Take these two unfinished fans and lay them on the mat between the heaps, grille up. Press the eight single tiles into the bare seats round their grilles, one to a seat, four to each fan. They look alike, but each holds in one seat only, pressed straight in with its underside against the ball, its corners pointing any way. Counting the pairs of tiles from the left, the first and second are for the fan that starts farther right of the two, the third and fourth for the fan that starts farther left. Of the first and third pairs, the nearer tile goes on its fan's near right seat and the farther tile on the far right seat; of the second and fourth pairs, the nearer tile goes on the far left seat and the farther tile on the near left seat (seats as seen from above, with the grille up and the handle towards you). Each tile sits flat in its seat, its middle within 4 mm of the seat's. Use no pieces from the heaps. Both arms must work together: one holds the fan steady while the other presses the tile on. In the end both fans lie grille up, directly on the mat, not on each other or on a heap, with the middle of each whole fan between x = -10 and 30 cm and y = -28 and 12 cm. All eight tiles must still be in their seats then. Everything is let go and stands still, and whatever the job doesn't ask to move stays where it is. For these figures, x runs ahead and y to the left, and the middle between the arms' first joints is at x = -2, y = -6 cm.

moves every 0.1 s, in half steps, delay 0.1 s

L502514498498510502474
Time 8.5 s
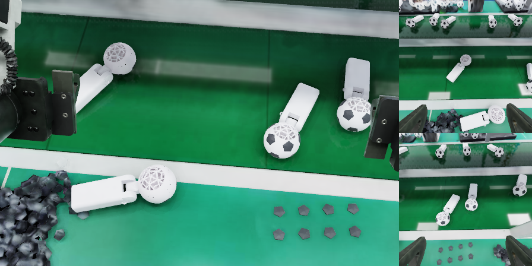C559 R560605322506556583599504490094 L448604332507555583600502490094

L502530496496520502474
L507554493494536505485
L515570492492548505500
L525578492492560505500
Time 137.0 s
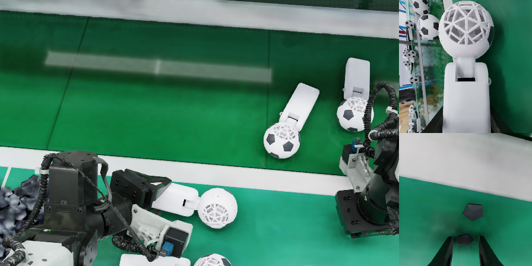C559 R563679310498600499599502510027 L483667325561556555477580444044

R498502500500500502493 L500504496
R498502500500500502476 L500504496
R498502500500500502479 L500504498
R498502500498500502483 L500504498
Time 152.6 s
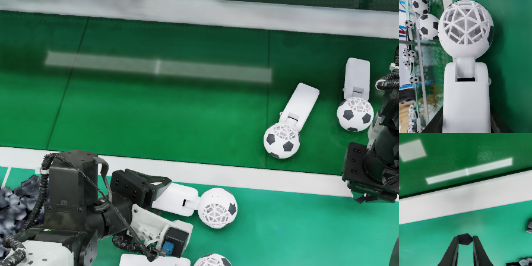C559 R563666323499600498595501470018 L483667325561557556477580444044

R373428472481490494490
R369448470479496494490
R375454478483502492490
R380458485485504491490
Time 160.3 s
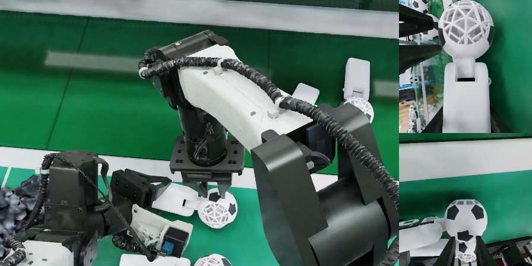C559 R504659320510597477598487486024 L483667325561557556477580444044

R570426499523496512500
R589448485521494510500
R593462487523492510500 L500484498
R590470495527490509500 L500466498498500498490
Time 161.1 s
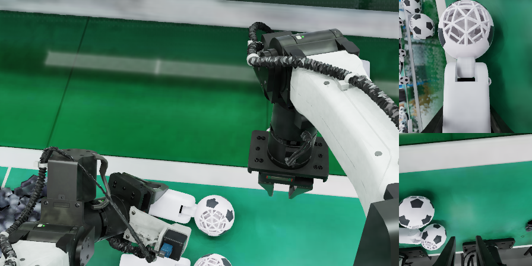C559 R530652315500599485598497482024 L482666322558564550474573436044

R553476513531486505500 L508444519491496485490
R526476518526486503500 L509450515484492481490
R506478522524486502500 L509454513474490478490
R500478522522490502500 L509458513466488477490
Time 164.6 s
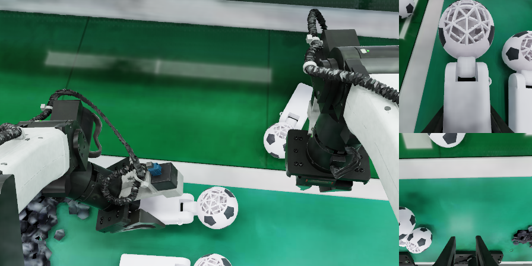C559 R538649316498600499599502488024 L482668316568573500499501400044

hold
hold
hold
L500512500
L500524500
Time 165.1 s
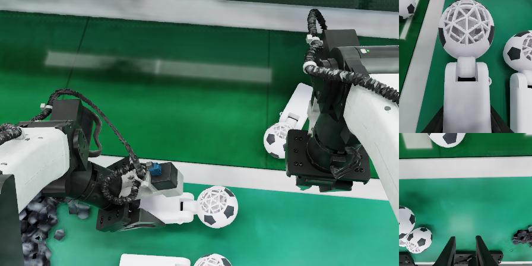C559 R538649316498600499599502488024 L482668316568573501499502400044

L500536498
L499544494498500502490
L499542488
L499538486
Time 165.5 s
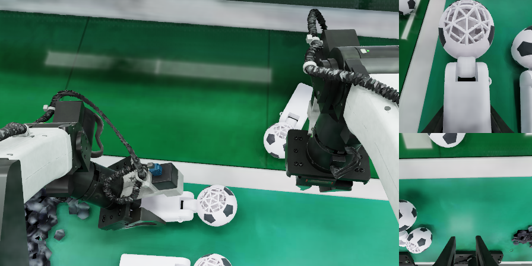C559 R538649316498600499599502488024 L482672318568573501499503400044

L499530486
L499526486
L498524484
L498522482
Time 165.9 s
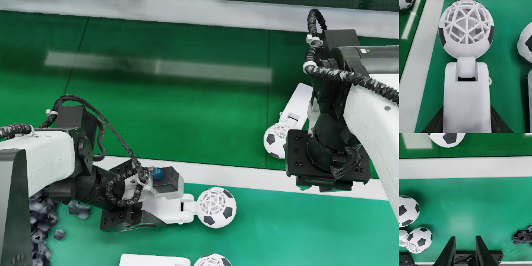C559 R538649316498600499599502488024 L482674319568573502499504400044

L500520480494502503516
L500518478494502503516
L500516478494500503515
L500516478494500503500
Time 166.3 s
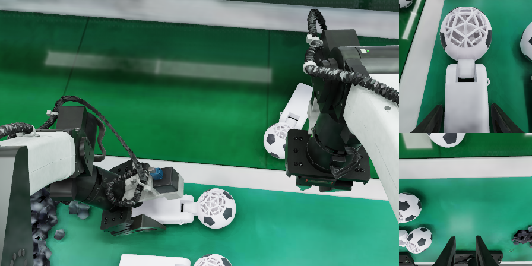C559 R538649316498600499599502488024 L482675319568573503499505400058

L500516476494500503500
L500514476494502503500
L490482481494500503500
L479446492
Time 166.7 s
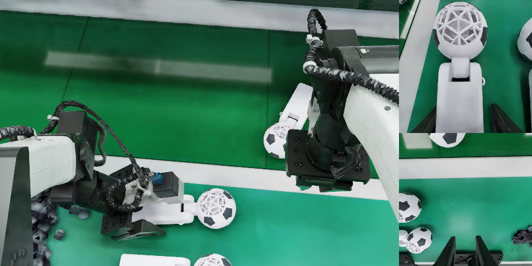C559 R538649316498600499599502488024 L482676317568573502499503400058

L471416493
L467396495
L469392489
L470396477492506503500
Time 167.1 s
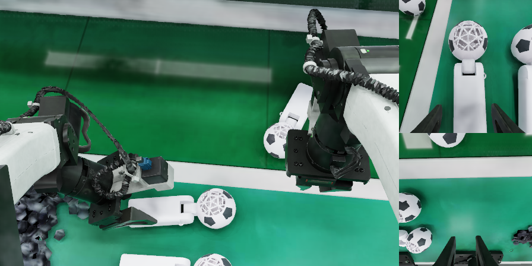C559 R538649316498600499599502488024 L478664320568573505501506400059

L479428472490506503500
L489456469490506503500
L495480466490504503500
L496484476492504505500
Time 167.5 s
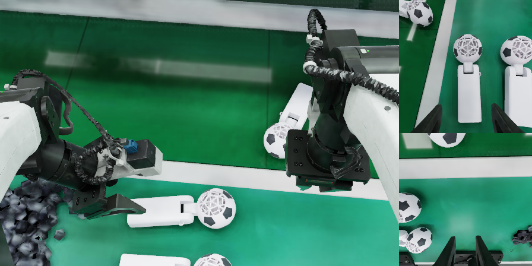C559 R538649316498600499599502488024 L476656319569572502500504400059

L494486482496502504500
L495486486
L495488490
L496490496
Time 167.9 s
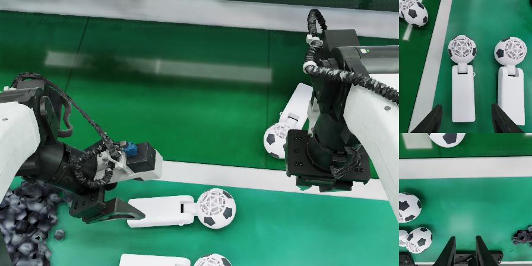C559 R538649316498600499599502488024 L476655317568573501499502400059

L496496498
hold
hold
hold
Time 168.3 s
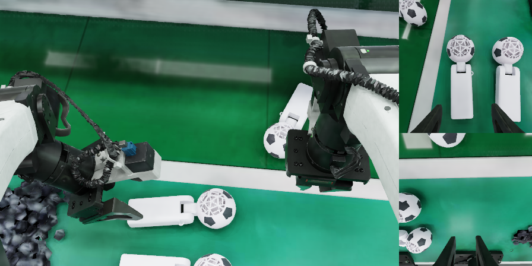C559 R538649316498600499599502488024 L475654316567574500499502400059

hold
hold
hold
hold
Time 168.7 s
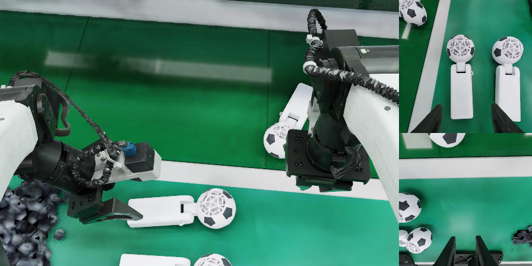C559 R538649316498600499599502488024 L475654316567574500499502400059

hold
hold
hold
hold
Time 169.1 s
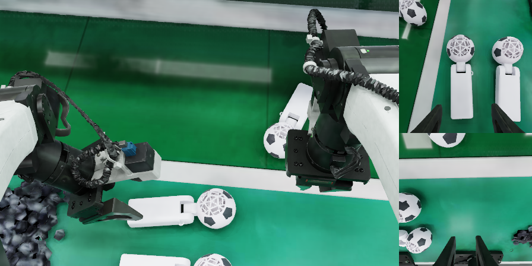C559 R538649316498600499599502488024 L475654316567574500499502400059

hold
hold
hold
hold
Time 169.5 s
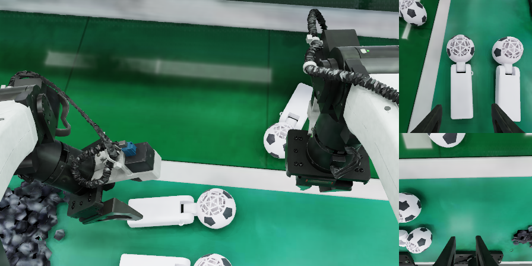C559 R538649316498600499599502488024 L475654316567574500499502400059

done
